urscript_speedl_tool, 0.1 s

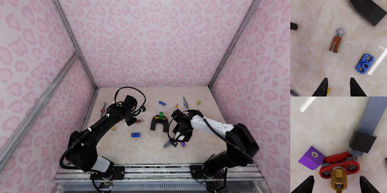R 236 819 341, 2 100 1, -77 1 64, 68. L -96 734 429, 15 94 32, 49 21 -85, 35. Camera 872, -1 75 66, 100 1 0

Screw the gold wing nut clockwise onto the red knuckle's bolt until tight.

speedl(in_tool([0.000, 0.000, 0.000, -0.04, 0.03, 0.01]), a=5) # right
rq_move(66) # right
speedl(in_tool([0.000, 0.000, 0.000, 0.00, 0.00, 0.00]), a=5) # left
rq_move(157) # left
